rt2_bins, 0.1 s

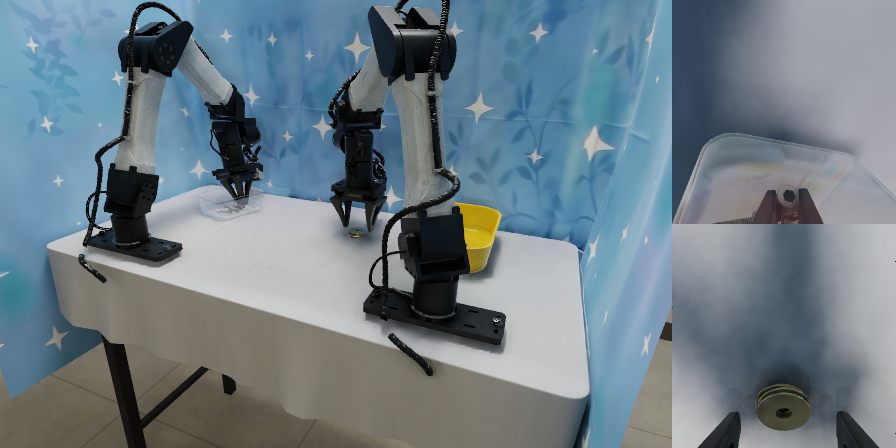R 259 -83 28, 0 -2 -100, -11 -99 2, 57. L 307 256 21, -11 -25 -96, 9 -97 24, 13. Camera -552 -388 370, 85 38 -37, 40 -91 0

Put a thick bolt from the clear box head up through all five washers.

0 128 128 128 128 128 128 99 128 128 128 128 128 128 239
